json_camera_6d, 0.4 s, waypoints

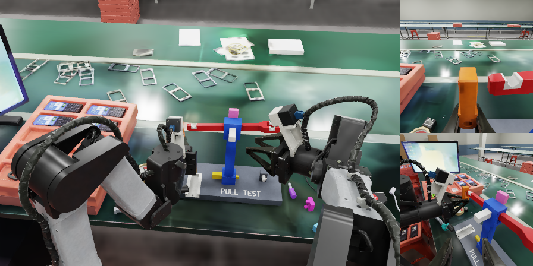R 117 28 732, -80 -24 55, 58 -53 62, 37. L -48 20 866, 11 -57 81, 99 6 -9, 18. Camera 730, 0 -76 -64
{"right": {"position": [0.117, 0.028, 0.732], "rotation": [-0.140, -0.815, -0.562, 0.580, -0.528, 0.621], "gripper": 0.037}, "left": {"position": [-0.048, 0.020, 0.866], "rotation": [-0.003, -0.820, -0.573, 0.994, 0.062, -0.093], "gripper": 0.018}}

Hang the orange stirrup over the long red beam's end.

{"right": {"position": [0.117, 0.028, 0.732], "rotation": [-0.140, -0.815, -0.562, 0.580, -0.528, 0.621], "gripper": 0.037}, "left": {"position": [-0.043, 0.006, 0.856], "rotation": [-0.043, -0.785, -0.618, 0.993, 0.035, -0.114], "gripper": 0.000}}
